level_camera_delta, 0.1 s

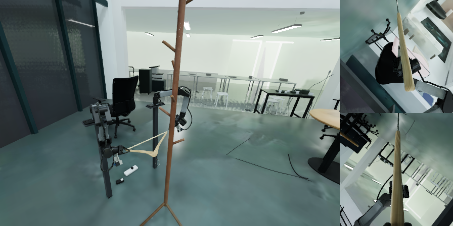R -293 732 940, 83 36 43, -56 62 55, 12. L 43 716 1311, -47 32 -82, 49 -68 -55, 42. Camera 1417, 2 38 92, 100 -5 0

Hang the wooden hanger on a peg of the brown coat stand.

R499502501500500501488 L486497472501500499499
